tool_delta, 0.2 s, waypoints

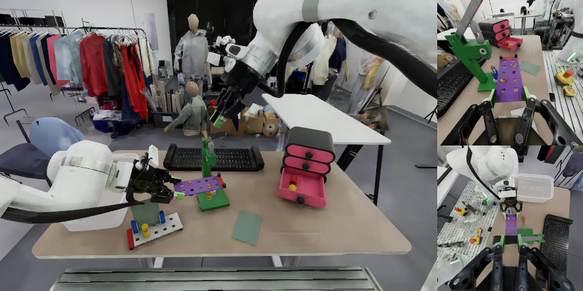R -1 229 538, -55 82 -17, -30 0 96, 31. L -116 457 495, 85 45 27, 30 0 -95, 71. Camera 589, 1 50 86, 100 -2 0

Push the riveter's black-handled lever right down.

R501500499500499500469 L500489501500500500460
